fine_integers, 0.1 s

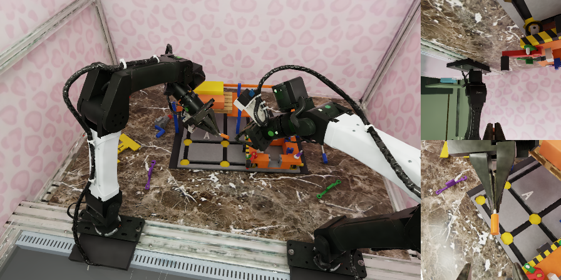R 225 -49 226, 29 70 -66, 89 -44 -8, 36. L 267 30 180, -35 -71 -61, 89 -46 4, 3. Camera -278 -32 746, 67 10 -74, 15 -99 0
22544,-4859,22555,-21295,-12735,-9055,3571,26749,2996,17989,21112,12518,-10041,295

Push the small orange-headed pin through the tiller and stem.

22545,-4857,22536,-21303,-12741,-9039,3418,25628,2166,17461,20601,13130,-11307,0
